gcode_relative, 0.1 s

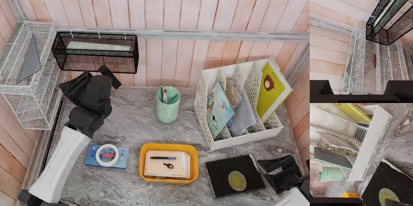R 197 -358 164, 83 20 -53, -38 -49 -78, 74. L 340 342 431, 75 64 -19, 7 -36 -93, 29. Camera -192 26 1134, 57 2 -82, 4 -100 0

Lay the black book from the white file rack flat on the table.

T1 G91 G1 X-0.5 Y0.4 Z-0.3 A0.0 B0.0 C0.0 S73.9
T2 G91 G1 X0.0 Y0.0 Z0.0 A0.0 B0.0 C0.0 S29.2
